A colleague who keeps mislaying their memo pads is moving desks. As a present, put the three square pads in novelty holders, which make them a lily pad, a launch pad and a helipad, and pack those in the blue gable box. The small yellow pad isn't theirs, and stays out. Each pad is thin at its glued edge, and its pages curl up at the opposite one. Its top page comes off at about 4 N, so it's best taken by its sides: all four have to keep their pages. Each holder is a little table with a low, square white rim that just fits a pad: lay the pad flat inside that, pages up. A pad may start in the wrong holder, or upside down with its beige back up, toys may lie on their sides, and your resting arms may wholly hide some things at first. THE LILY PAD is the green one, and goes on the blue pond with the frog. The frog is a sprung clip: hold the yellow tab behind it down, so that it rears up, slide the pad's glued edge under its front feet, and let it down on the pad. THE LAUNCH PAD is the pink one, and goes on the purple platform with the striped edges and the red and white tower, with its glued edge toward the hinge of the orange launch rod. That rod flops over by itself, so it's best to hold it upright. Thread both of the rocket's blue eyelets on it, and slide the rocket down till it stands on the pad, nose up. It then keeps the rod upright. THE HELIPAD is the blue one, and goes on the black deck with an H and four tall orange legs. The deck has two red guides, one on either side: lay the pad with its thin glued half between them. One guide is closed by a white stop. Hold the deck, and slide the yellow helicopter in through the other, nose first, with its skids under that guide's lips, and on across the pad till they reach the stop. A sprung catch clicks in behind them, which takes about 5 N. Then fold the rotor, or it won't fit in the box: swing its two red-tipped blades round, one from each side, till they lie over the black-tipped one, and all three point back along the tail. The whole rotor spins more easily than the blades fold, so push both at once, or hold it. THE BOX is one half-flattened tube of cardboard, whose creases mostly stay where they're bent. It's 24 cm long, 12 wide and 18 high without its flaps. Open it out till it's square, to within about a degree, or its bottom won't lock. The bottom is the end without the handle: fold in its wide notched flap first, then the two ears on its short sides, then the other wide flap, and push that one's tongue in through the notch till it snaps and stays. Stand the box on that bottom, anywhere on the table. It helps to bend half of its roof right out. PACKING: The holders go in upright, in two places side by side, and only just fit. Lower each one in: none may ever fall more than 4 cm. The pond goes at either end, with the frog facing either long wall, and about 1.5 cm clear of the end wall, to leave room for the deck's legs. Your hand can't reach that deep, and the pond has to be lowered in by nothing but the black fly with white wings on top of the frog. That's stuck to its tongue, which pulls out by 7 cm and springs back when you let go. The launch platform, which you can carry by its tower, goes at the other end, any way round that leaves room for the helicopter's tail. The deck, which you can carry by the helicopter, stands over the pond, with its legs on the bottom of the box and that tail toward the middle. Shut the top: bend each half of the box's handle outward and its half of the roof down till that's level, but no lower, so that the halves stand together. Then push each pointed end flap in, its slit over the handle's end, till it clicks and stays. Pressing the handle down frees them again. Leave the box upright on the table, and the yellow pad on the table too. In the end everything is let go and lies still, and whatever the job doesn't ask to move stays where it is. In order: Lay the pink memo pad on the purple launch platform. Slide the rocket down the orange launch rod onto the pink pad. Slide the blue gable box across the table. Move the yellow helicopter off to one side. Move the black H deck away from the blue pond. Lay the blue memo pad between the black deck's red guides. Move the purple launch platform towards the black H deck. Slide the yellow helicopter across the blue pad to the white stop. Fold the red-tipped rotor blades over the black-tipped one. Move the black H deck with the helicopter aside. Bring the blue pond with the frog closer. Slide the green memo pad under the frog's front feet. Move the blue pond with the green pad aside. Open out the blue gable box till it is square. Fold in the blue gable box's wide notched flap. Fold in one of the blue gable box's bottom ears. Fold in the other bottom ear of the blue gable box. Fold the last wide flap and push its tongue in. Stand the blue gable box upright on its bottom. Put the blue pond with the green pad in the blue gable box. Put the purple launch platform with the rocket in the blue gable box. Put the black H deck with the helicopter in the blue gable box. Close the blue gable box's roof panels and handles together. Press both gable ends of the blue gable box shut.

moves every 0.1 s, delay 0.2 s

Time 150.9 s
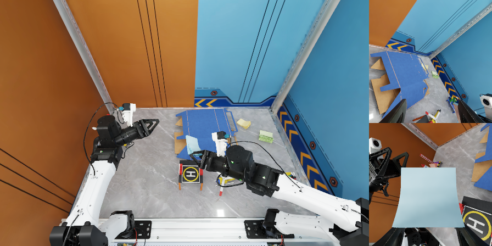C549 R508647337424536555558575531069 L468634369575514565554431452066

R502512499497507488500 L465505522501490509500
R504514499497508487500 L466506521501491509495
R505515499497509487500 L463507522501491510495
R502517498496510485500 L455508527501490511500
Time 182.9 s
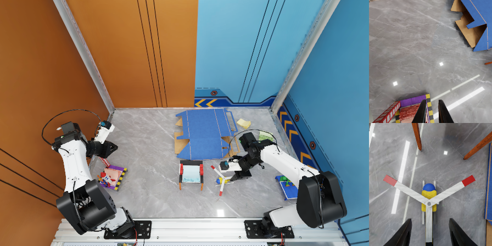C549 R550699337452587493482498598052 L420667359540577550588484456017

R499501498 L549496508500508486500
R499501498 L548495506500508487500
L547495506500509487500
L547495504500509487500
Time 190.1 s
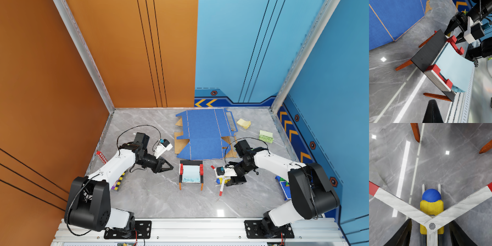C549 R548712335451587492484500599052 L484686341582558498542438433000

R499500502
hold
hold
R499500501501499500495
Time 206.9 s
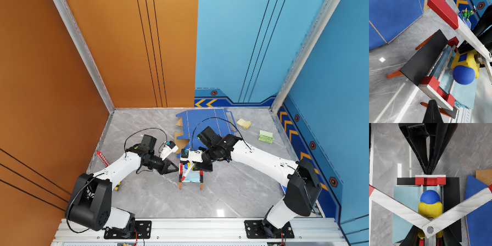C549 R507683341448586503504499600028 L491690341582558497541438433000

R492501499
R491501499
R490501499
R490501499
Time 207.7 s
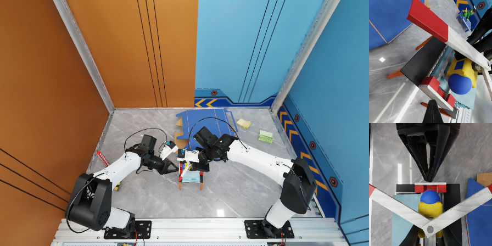C549 R504684340449586503504499600028 L491690341582558497541438433000

R496500499
R496500499
R496501499
R497501499
R497501500
R497501500
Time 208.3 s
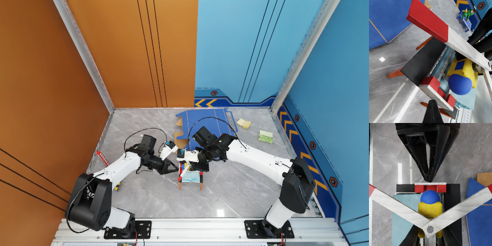C549 R503684340450587503504499600028 L491690341582558497541438434000

R497501500
R497501500
R497501500
R497501500
R497501500
R497501500
R497501500
R500497500500500500500 L492500500
R502494500 L483500500
R502487499 L469500504500504499500
R504480500 L459500506498507498500
R508482502 L466503502497506500500
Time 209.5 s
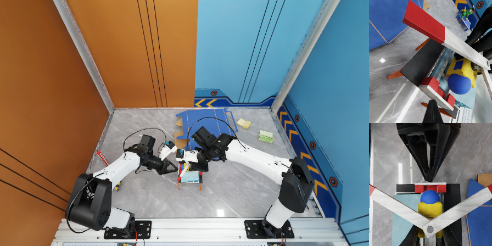C549 R502683340450587502504500600028 L489690341582557497539439432000

R511484503500507499500 L486502503495512499500
R513490501499512498500 L504497508495517498500
R514490501499513498500 L509495516495517497500
R515490503501515498500 L514496514494515497500
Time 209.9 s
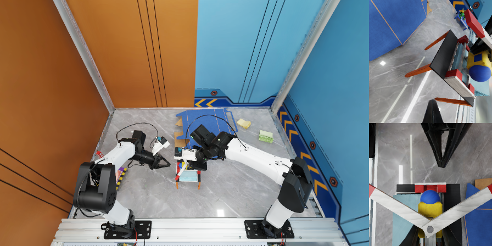C549 R501680340449586502504500600028 L481689348584554492533439428000

R517489505502516499500 L519495508492514498500
R518489506503518499500 L525493510492515498500
R516489506504515499500 L516496504491510499500
R515489507504517500500 L513498490490511499500
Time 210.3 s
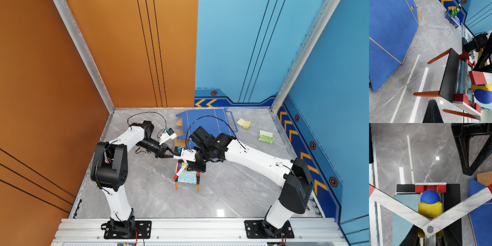C549 R501680339450587505515503599028 L489687358584550479517440422000

R516490508504520500500 L511498477489512499500
R517490508504523500500 L511498478490512500500
R517488509504525500500 L509499478490510500500
R516487511505526500500 L500501483490505502500
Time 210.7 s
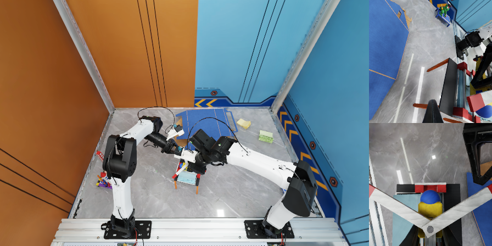C549 R501680338452587511527503596028 L496685360582547468503439421000

R517488512505527500500 L494501488491502503500
R518489512505528500500 L492502491491500503500
R519489512505528500500 L493502492492500504500
R520488512505528501500 L492503492491499504500
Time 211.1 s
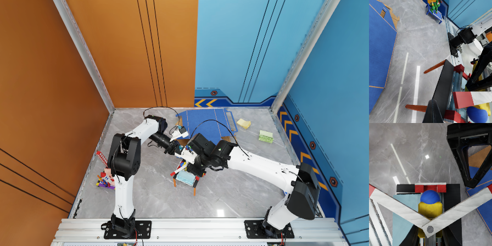C549 R501680338456588520546503589028 L499684357581545461496438421000

R520488513505528501500 L492504493491499504500
R520488513506528501500 L493504493491499504500
R520487513506528500500 L492504493491499504500
R521488513506529500500 L492504493492499504500
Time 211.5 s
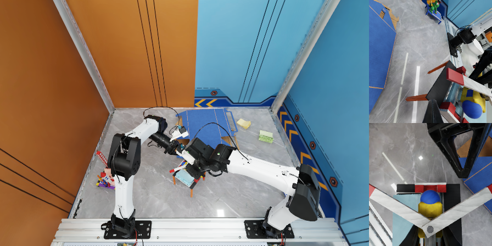C549 R502681338461588528563503577028 L499684357581544461496438421000

R522488513505529499500 L492504493492499504500
R523488514505529499500 L492504493492499504500
R522488514505529499500 L492504493491499504500
R521488515506529498500 L492504493491499504500
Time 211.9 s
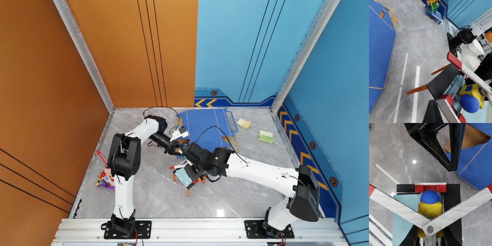C549 R503680337468588536578504562028 L499684357581544461496438421000

R521490515505529497500 L493504493492500504500
R521491515505528497500 L494504494493500504500
R523492515506528497500 L494503495494500504500
R523495514506523497500 L494503496494499504500
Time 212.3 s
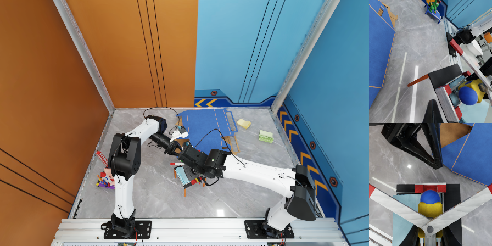C549 R503680338476588541590504543028 L499684356580544460496437423000

R522497514506517496500 L493503496494499504500
R521498514506512496500 L493503496494499504500
R520499514507509496500 L494503496494499504500
R519501513507507496500 L494503495494499504500
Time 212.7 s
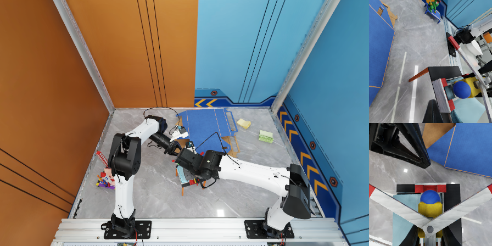C549 R504681338483588544596505528028 L499684356580544460496436423000

R519504513507506495500 L494503495494499504500
R518504513506505495500 L493503496494499504500
R517503513506505496500 L493503496494499504500
R518503512506505495500 L493503496494499504500
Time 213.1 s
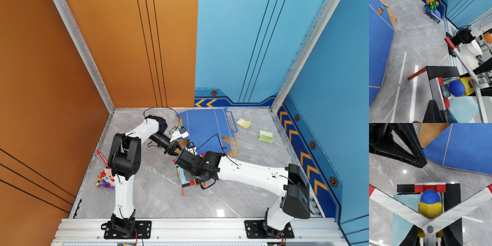C549 R505683338484588545597505526028 L499684356580544460496436423000

R519503512505505495500 L494503495494499504500
R520502511505505495500 L494503495494499504500
R520502510504505495500 L495503495495500503500
R520502510504504495500 L495503496495500503500
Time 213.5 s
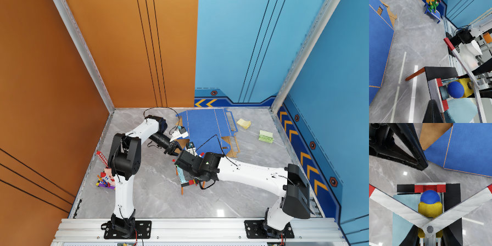C549 R504683339483587546597505526028 L499684356580544459496436423000

R520502509504504494500 L495503496495500503500
R520502509503504494500 L495503496496500503500
R520502509503504494500 L495503497497500503500
R520502509503504494500 L496503497497500503500
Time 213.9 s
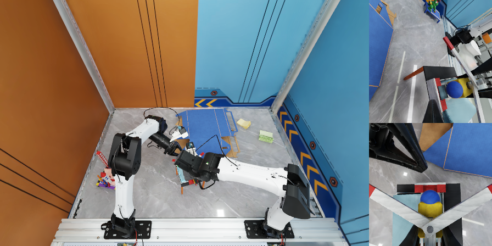C549 R504683339483587547597505525028 L499684355580543459496435424000

R520502509503504494500 L496503497497500503500
R520502509503504494500 L496503497497500503500
R520502509503504494500 L495503497497500503500
R520502509503504494500 L495503498497500503500
R520502509503504494500 L496503497497500503500
R519502507503504495500 L496503497497500503500
R518502506503503495500 L496503498497500503500
R517501505502503495500 L496503498497500503500
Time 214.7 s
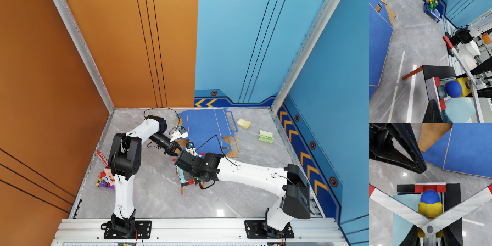C549 R504683340483586548597505525028 L499684355580543459496434425000

R515502504501502494500 L496503498498500503500
R515502504501502494500 L496503498498500502500
R514502504501502494500 L496503498498500503500
R514502503501502495500 L496503498498500503500
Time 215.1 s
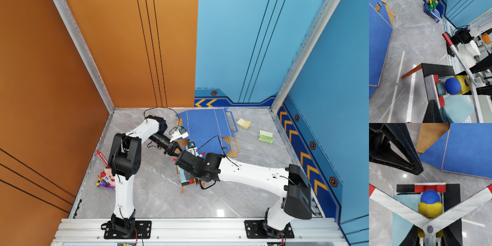C549 R505683340484586549597505524028 L499684355580543458496434425000

R512501503501502495500 L496503498498500502500
R512501502501502495500 L496503498498500503500
R512501503501502495500 L496503498498500503500
R512501503501501495500 L496503498498500503500
R512501502501501495500 L496503498498500503500
R512501502501502495500 L496503498498500502500
R512501502501502495500 L496503498498500502500
R512501503501502495500 L497502498
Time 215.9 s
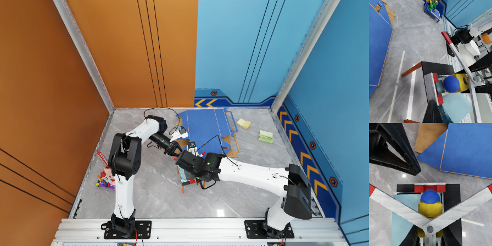C549 R505683340484586549597504524028 L499684355580543458497434425000

R512501503501501495500 L497503499
R511501502501501495500 L497503499
R510501502501501496500 L497503499
R510501502501501496500 L497502499
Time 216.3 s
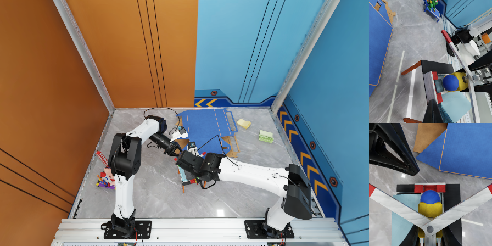C549 R506684340485586549597503524028 L499684355580543458497434425000

R510501502501501496500 L497502499
R510501502501501496500 L497502499
R510501502501501496500 L498502499
R510501502501501496500 L498502499
R510501502501501496500 L498502499
R508501502500501497500 L498502499
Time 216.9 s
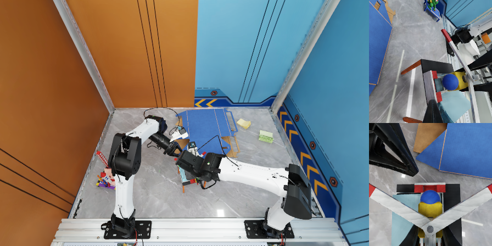C549 R506684340485586549597503523028 L498684355580544458497434425000

R506501501 L498502499
R504500500 L498502499
R501499498 L498502499
L499502499
